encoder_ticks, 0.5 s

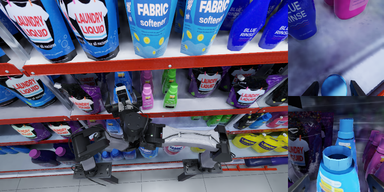R joints 81 95 93 13 67 -10, 219 90 458, 97 24 6, 24 -97 -1, 91. L joints -66 102 37 20 -27 -25, 229 -11 21, 67 -38 -64, -51 -86 -2, 49. Camera -136 -3 969, 54 1 -84, -3 -100 -3
2971,3127,3101,2199,2811,1939,91,1292,3210,2467,2270,1739,1765,49

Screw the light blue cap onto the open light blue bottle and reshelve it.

2959,3126,3093,2189,2786,1946,91,1296,3210,2466,2287,1745,1763,50
